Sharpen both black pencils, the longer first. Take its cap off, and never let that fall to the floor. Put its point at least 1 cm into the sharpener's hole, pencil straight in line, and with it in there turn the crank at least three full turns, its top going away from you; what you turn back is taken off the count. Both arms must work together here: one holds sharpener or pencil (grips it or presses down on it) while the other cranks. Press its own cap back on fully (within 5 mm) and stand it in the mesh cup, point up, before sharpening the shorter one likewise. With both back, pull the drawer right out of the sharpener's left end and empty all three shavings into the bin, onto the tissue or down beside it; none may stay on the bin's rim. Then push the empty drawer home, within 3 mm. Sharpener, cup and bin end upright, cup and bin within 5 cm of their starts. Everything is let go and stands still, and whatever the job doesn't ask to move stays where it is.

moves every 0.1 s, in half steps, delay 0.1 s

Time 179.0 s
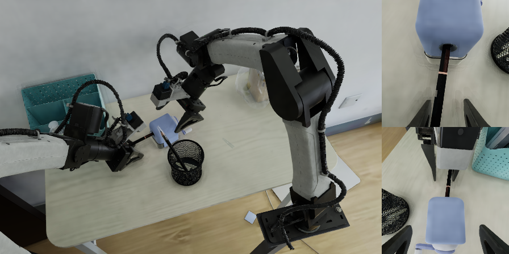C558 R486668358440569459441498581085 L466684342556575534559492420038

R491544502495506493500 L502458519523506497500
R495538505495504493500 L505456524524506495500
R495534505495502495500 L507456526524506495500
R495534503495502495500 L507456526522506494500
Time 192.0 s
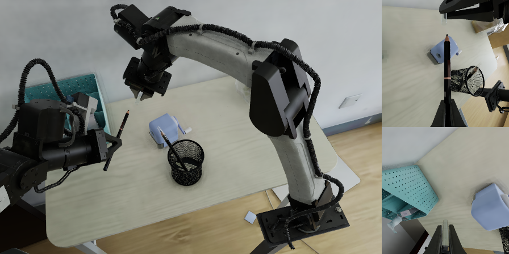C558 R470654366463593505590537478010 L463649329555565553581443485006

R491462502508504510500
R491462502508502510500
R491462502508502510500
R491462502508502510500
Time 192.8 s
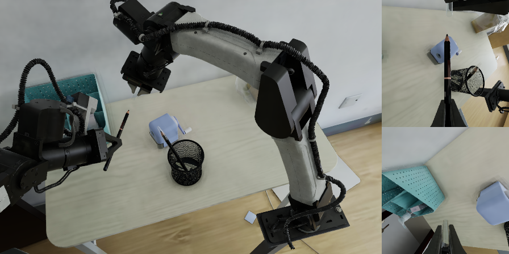C558 R469648366459591509588542477010 L463649329555565553581443485006

R500506502
R500506502
R500506502
R500506502
R500506502
R500506502
R500506502
R500506502
R498506500
R497506495
R496506491
R495506485498496498500
R494506480
R494506478
R495506476498496498500
R497508477498496498500
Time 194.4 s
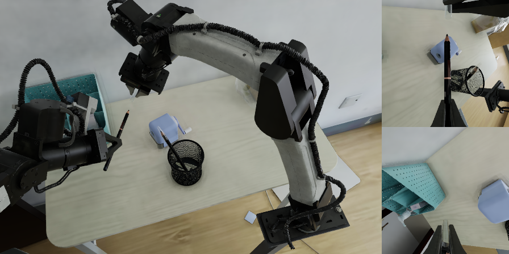C558 R468648365459591508588542478010 L463649329555565553581443485006

R500508480
R502508482
R503506484
R504504489
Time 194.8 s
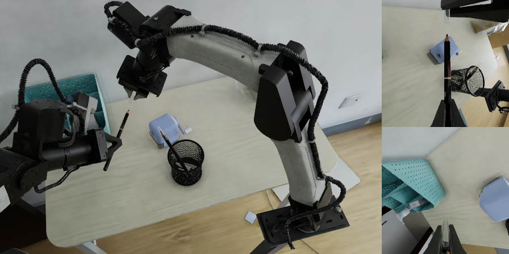C558 R467649363459591507589541480010 L463649329555565553581443485006

R504504489
R504504489
R504504489
R504500491
R502494492
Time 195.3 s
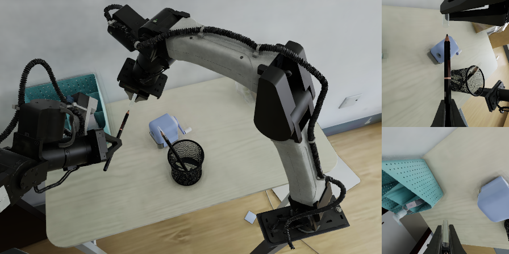C558 R467651362461592507589540479010 L463649329555565552581443485006

R501490494
R501490494
R499490494
R501494496
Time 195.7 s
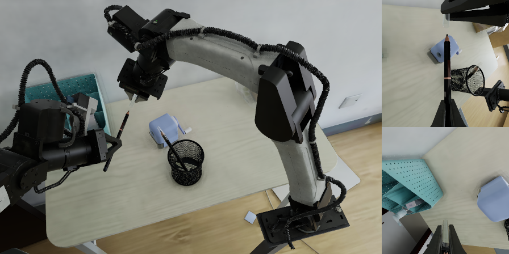C558 R467650362460591508589540479010 L463649329555565552581443485006

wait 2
R501498496498498500500
R501498496
R499498494
R500500490498496500500
R501500488
R500500490
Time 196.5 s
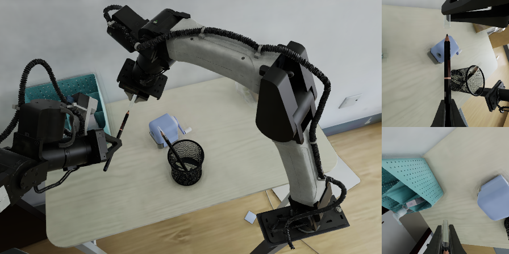C558 R467650361460592508589540480010 L463649329555565553581443485006

R500500492
R501502494
R501502496
R501502496
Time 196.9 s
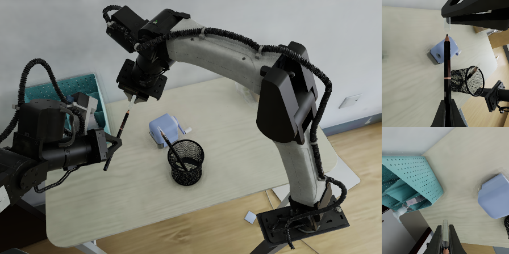C558 R467649361460591507589541480010 L463649330555565553581443485006

R501502496
hold
hold
hold
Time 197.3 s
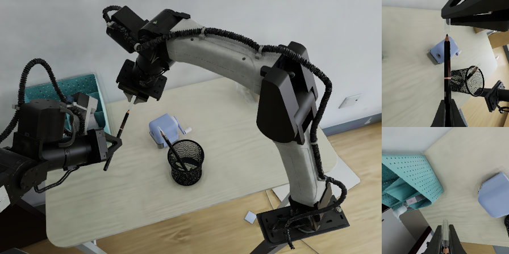C558 R467649360460591506589541480010 L463649330555565553581443485006

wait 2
R500502498
R499502496
R496500489498500500500
R495498485
R492498478
R493498476498504502500
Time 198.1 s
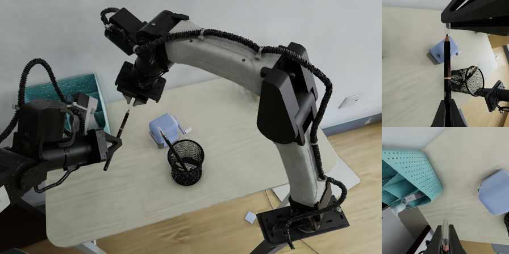C558 R467649358460592505590540482010 L463649330555565553581443485006

R491498474
R491498474
R492498478
R494498482
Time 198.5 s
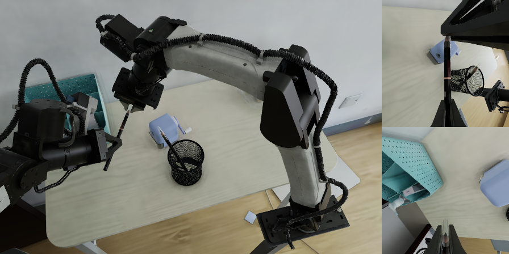C558 R466649353460592505590540481010 L463649329555565553581443485006

R494496489
R492496490 L495500503
R490496490 L495500503
R490496490 L497500503
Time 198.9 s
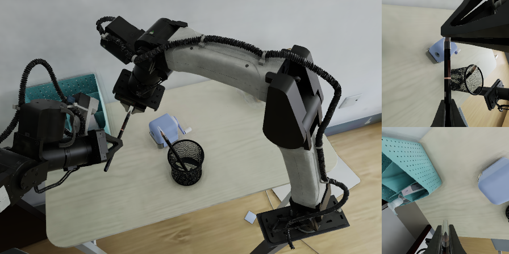C558 R466649353461592505590539480010 L463649329556565552581443484006

R490496490
R490498490 L497500503
R490498492 L497500503
R490496492
R490496492
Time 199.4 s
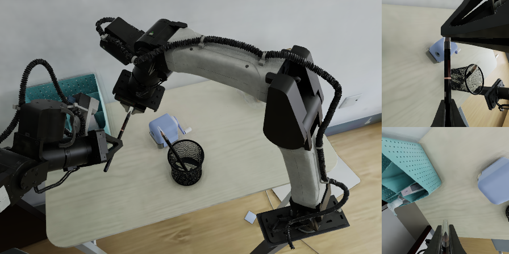C558 R467649353461592506590539479010 L463649329556565552581443484006

R491496494
R491496494
R491496494
R491496494
R491496494
R491496494
R491496494
R493496494
R493496494
R493496494
R493496494
R493496494
R493496494
R493496494
R493496494 L500498502500498498535
R493496494 L500498502500498498535
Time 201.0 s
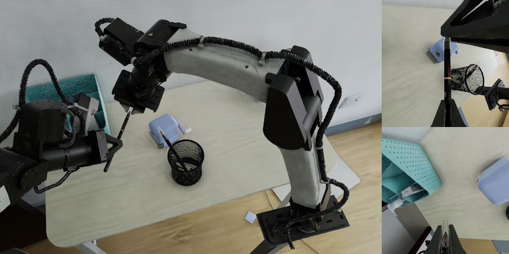C558 R466649352461592506589540479010 L463649329555565552581443484011

L502500500500500498525
R519502535507506495500 L503504495
R528504551510508492500 L502506492
R527504545510508492500 L502506492
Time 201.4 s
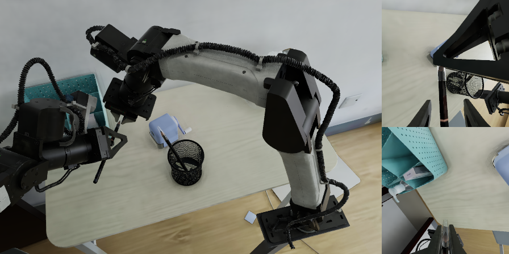C558 R462648346457590500588542481010 L463648330555564554581443485040

R518502528509504494500 L502506490
R512502513508500493500 L496504481494504501500
R507502504505498495500 L492504470492504500500
R503492505511492504500 L480490459489506502500
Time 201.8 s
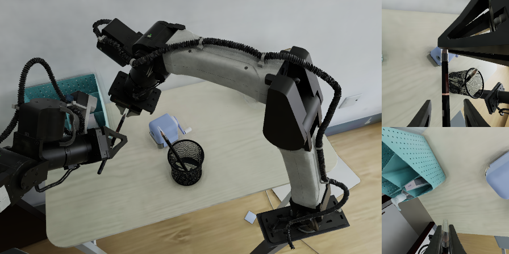C558 R464649350458591504588542479010 L463648330555564554581443485040

R499480504517486516500 L469476455491508502500
R511464498531470529500 L474478480493520515506
R517454496543458540500 L486486507495532525506
R528446492551446548500 L509520545490552545513
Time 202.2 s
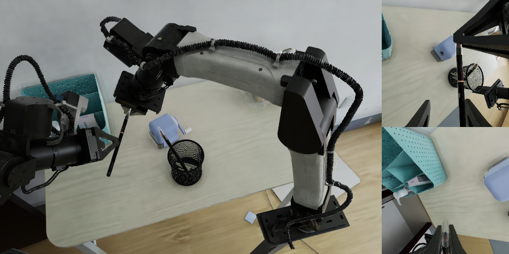C558 R467646349453588508587548491010 L459645328554567551582445485044

R527438489556436555500 L518552569485566560510
R526438483559428558500 L531570576481576570514
R523438476561424558500 L534570573482582576509
R525438470561420558500 L545564559484586576513
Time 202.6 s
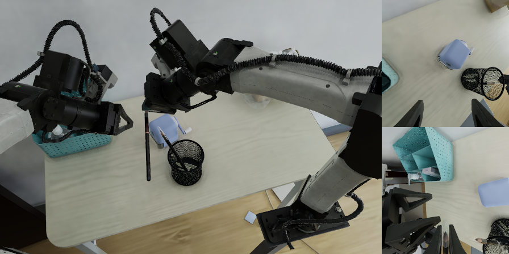C558 R479639347433573513573563526010 L463650345546583532587465465061

R526436467563418558500 L544562550481586578508
R530436463563418558500 L551560531483578572509
R535438458563416558500 L556556516482572568505
R537444459562420554500 L549546492483556552500
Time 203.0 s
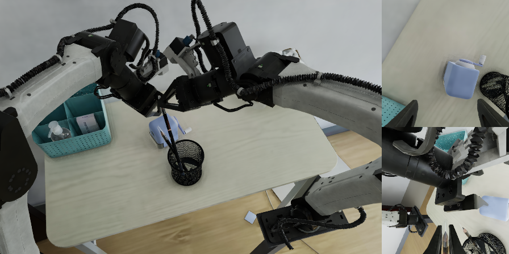C558 R489630345413550504539563567010 L480658363525595516571493430076

R537448461561424552500 L539534482486542536500
R527464469550440541500 L505526468486524526500
R520476476542454532500 L483520466485514521500
R507488477526468522500 L473518472486506517500
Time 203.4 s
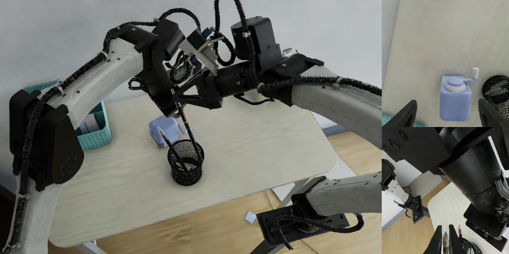C558 R494624345407535494512549586010 L489660364518597513559500419076

R500494480515476515500 L474518476486506516500
R496498481508482512500 L478520477487504514500
R497500485502486509500 L478522477487504514500
R497502487500488508500 L480522477487504512500
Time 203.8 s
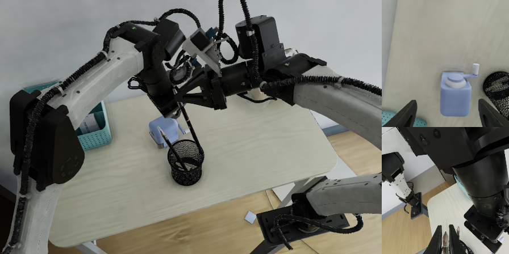C558 R495623344406532490504541591010 L487661363515598511558500418076

R497502487498490508500 L485514483490502508500
R498504489499492506500 L492506490495502503500
R497502493499494504500 L495500495
hold
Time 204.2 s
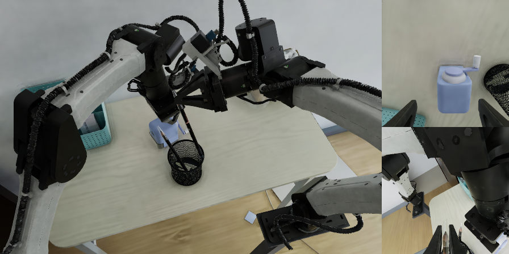C558 R495623342405529486499541591010 L486662361512599507557499418076

hold
R500504502
R499506504
R499506504
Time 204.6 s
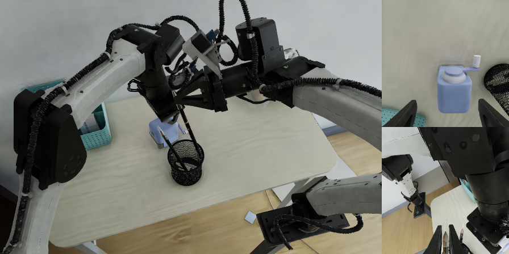C558 R495622342405528485497540591010 L486663361512599507556499417076

R499506504
R499506504
R499506504
R500506502 L502494502
L503494503
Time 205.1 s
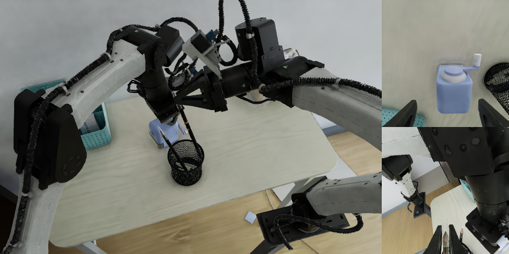C558 R495623342405528485497541591010 L485663360511599506557499418076

L503494503
L503494503
L504502501502500502500
L505512497499500504500
L504534493496502509500
L505558487493502515500
L499582485490502518500
L499602485487502522500
L501598486486502519500
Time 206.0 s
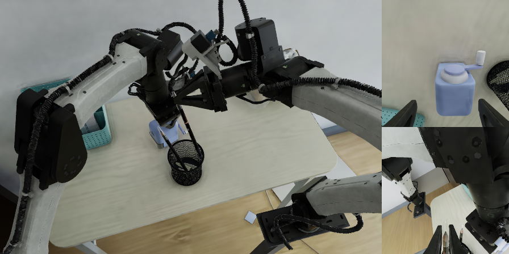C558 R495623342405528485497541591010 L484667359507600504556499417076

L502586488488500518500
L504558493491500512500
L503540495496500509500
L503532495496498507500
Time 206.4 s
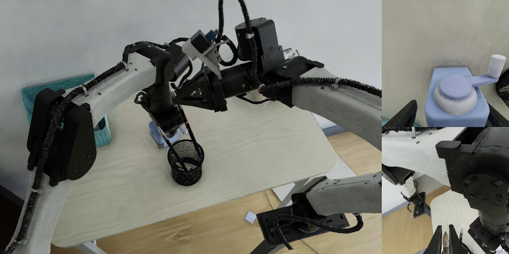C558 R495623342405528485498541591010 L484676358502600499555499417076

L505530495497498505500
L504530493496498507470
L504530493496498507470
L504528493497500505483
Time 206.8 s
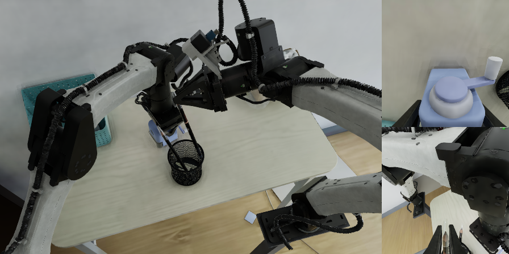C558 R495623342405528485498541591010 L484676358502600500555499417060

L501526494495498505490
L501526494495498505490
L501526494495500505490
L501526494495500505490
L501526494495500505490
R497500503500500502500 L499520494495500505490
R492500509502500502500 L497516493495500505490
R483502515503502505500 L492500498495498503490
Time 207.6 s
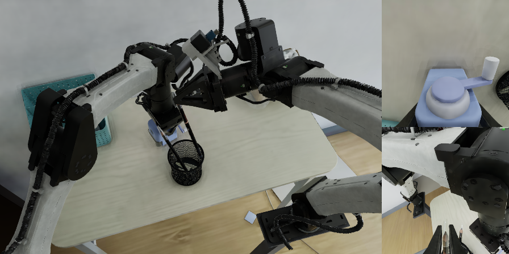C558 R495623342405528485498541591010 L484676358501600500556499417057

R473502519505502507500 L487484503496496501490
R473512523509502508500 L465462503494478499490
R473520519510500510500 L447442501492462498490
R481542514510500510500 L420420491488434499490
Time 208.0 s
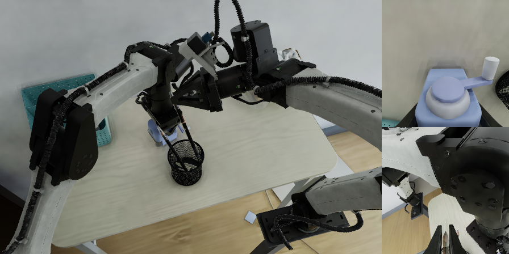C558 R493627344405528486499541591010 L483676358501600499558499419057

R485558511510500510500 L403398484486412499490
R488566508509500508500 L404380471486394497490
R488564508510500508500 L413362459491384494490
R488550508510500508500 L424358445493376492490
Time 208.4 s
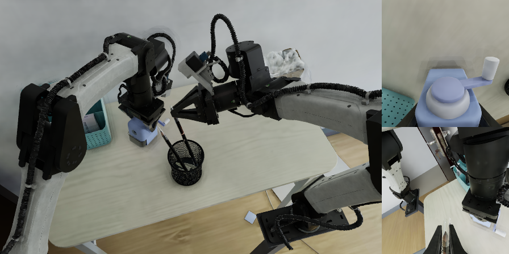C558 R492640344405529486499543590010 L469672358498599490586497449057

R488540508510500508500 L428368427490372492490
R489524506509500508500 L431394410483368492490
R491514504507498508500 L437414401481366494490
R491500504507498508500 L447430395480368496490
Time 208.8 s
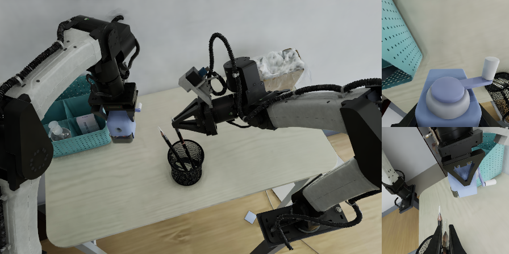C558 R492650344405529486500544590010 L456657348505599487599497516057

R491492504507498508500 L455434392482372496490
R491488504507498508516 L470440412489394496490
R493490503505498505516 L477446434493416496490
R506490501503500503511 L489456463499446494490
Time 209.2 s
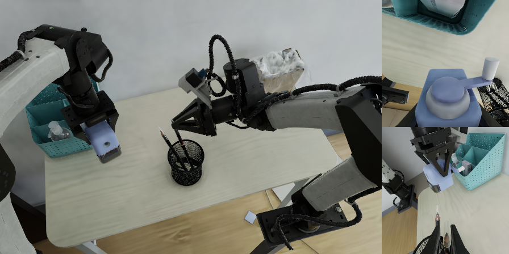C558 R492651344405529486500543591019 L450653336510598483579503561057

R516490501500500502500 L497464477501468494490
R525478516507514497506 L501468486502482492490
R530466525514524493506 L502466490504488493490
R501444525529550490521 L502466490506492493490
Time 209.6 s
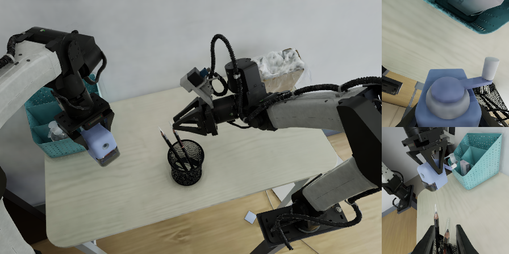C558 R493650345405529489503542591028 L449652334511598482569505572057

R469434522539570488518 L500466490506494493490
R432442485539582488527 L500468490506496493490
R415450466539592492518 L498476491503498495490
R421472446537594498519 L500488492
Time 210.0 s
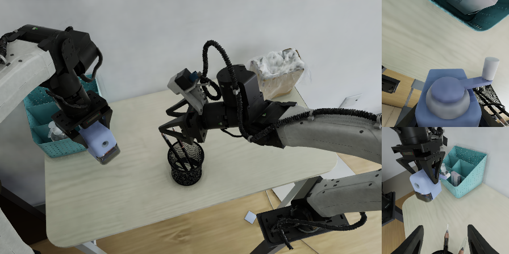C558 R483643336409537517526521594065 L449648333515598487567500575057

R430480436538598502510 L499498494
R428496434538588506507 L499500496
R425502437535578509500
R433484480525562518500
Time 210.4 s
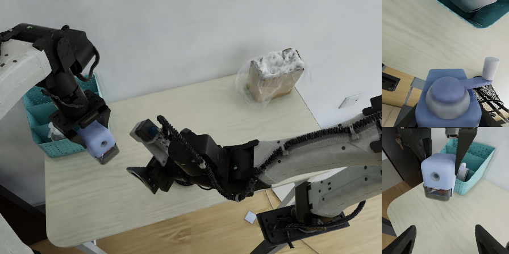C558 R472651320419542541546502589075 L449648332516598485566500575057

R446466523515546524500
R470446547507534526500
R478442534503522525500
R485448523501516523500
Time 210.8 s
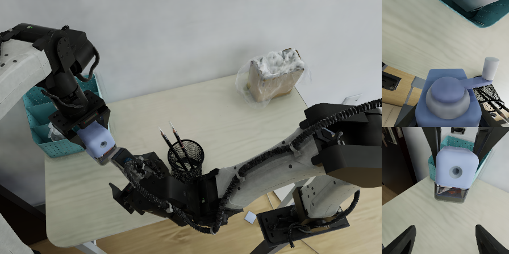C558 R465655317427538557559494580076 L449648332516598485566501575057

R486454517500514520500
R484456517500512518500
R485458515500510518500
R487464514501508515500
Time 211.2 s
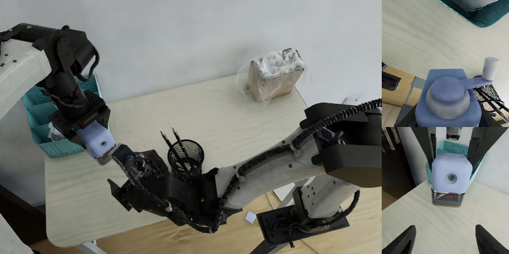C558 R465652318427535559562496578076 L449648332516598485566501575057

R492480509500506508500
R497494503
hold
hold
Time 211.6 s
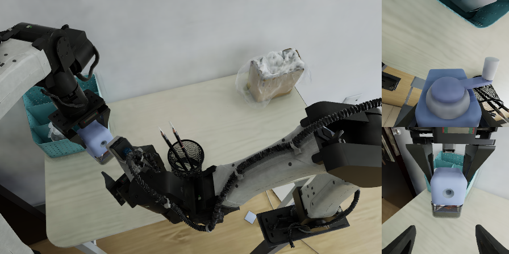C558 R463648319428531562565499576076 L449648332516598485566501575057

hold
hold
R495504503500500502500
R488504508499500504500
R480510516496500507500
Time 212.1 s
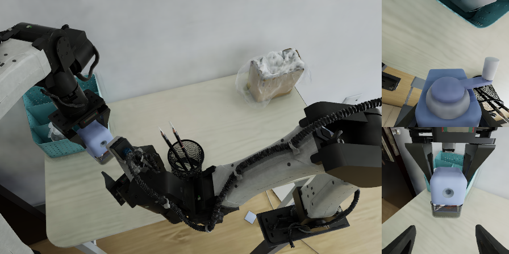C558 R463649320428531562565499576076 L449648332516598485567500575057

R475512521496500509500
R466512524496500507500
R461510522496496507500
R461506518497494505500
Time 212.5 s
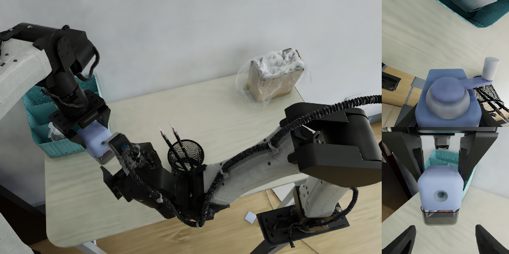C558 R460652325430530565568500573076 L449648332516598485567501575057

R468504516497494503500
R477500503500492502500
R483498494500492502500
R490498490500492500500
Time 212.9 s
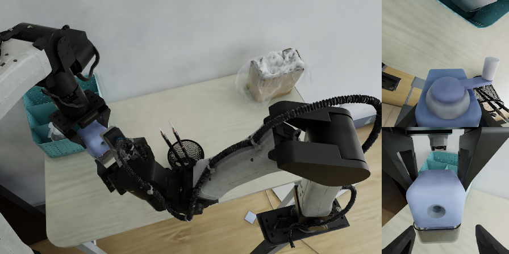C558 R457653328431530566569502572076 L449648332516598485567501575057

R490498490500492500500
R490500490500492498500
R490500490500492498500
R491500492500492498500
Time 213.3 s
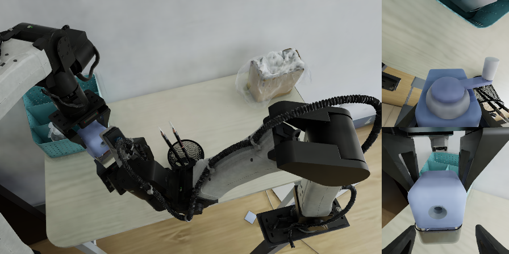C558 R457653328430529565569503573076 L449648332516598485567501575057

R495502493500494498500
R497502495
hold
hold
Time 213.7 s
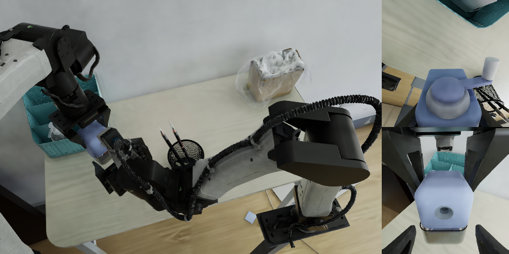C558 R456653327428530563567503574076 L449648332516598485567501575057

hold
hold
R500500500500500500485
R500500500500500500485
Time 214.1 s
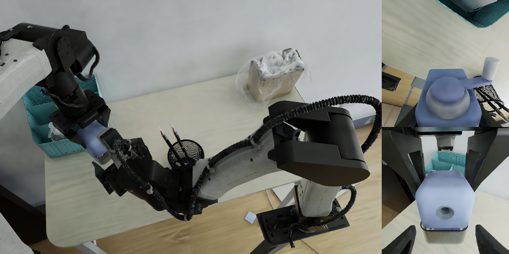C558 R456653327428530563566502575070 L449648332516598485567501575057

R500500500500500500478
R500500500500500500486
R500500500500500500492
R500500500500500500493
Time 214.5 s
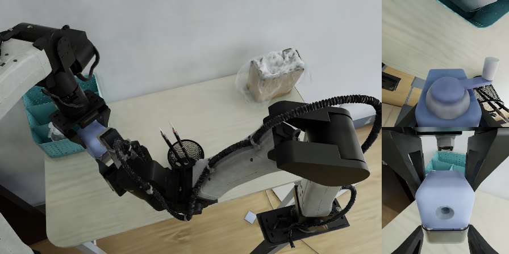C558 R456653327428530563566502575055 L449648332516598485567501575057

R500500500500500500493
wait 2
R505500497
R511500494500502500490
R523496487
R539494480500504498490
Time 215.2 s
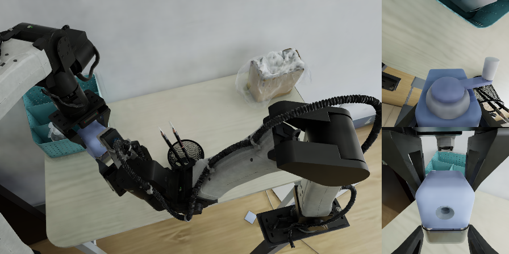C558 R456653327428530563566502575055 L449648332516598485567501575057

R558490467501506496490
R577488457501506496490
R591484456501506494490
R601482460501508494490
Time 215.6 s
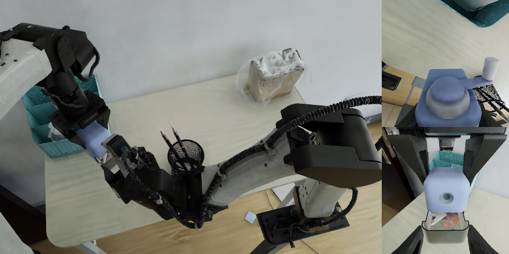C558 R461651322428529563566502575055 L449648332515598484567502575057

R623476487503512495490
R644470516503516495490
R663470551505520495490
R669474569505520495490
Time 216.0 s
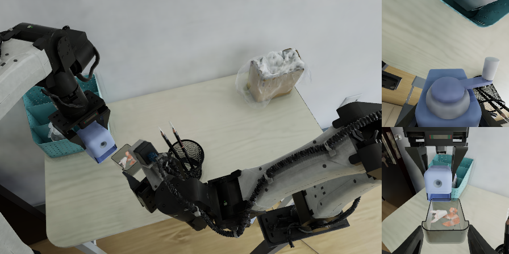C558 R476645317427527563566502575055 L449648332515598484567502574057

R665490588506520493490
R657504597506518489490
R643518596507510487490
R631524587505500485490
